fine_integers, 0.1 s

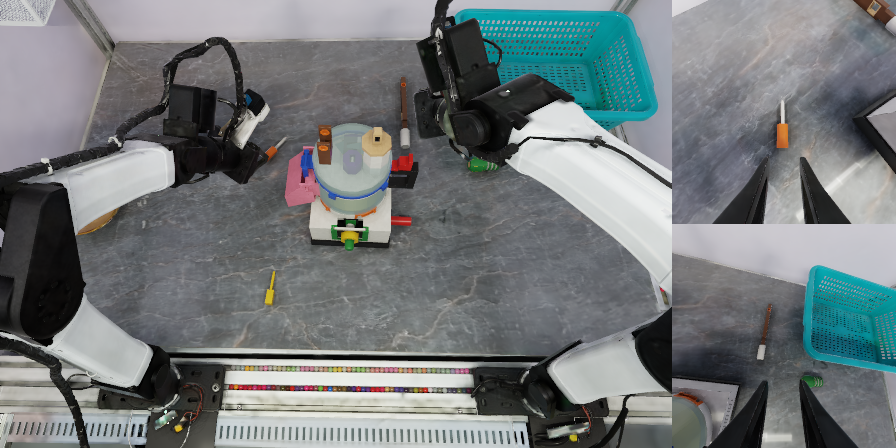R 419 -152 187, 70 -8 -71, 9 -98 19, 32. L 415 178 52, 50 -36 -79, -58 -81 0, 32. Camera 5 -2 693, 38 3 -92, 1 -100 -3
41932,-15247,18689,27668,2363,11193,3161,41484,17847,5152,26630,-8525,9146,3156

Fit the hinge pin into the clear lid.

43909,-14538,16895,28958,1914,9794,3216,41435,17843,5054,26647,-8461,9082,3034
